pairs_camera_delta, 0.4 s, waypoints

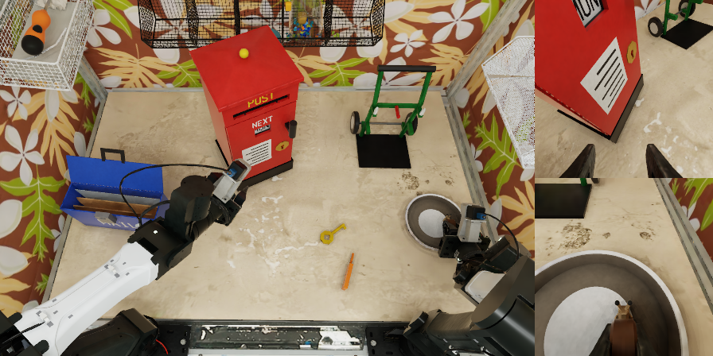R 475 124 859, 7 -51 86, 100 4 -6, 17. L -71 13 752, 45 -44 78, 77 63 -9, 45. Camera 855, -2 -45 -89

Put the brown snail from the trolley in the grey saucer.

R: position x=-6 y=+1 z=+0 rotation rx=-0.1 ry=-1.0 rz=-0.3 grip=-4 | L: position x=+0 y=+0 z=+0 rotation rx=+0.1 ry=+0.0 rz=+0.0 grip=-1
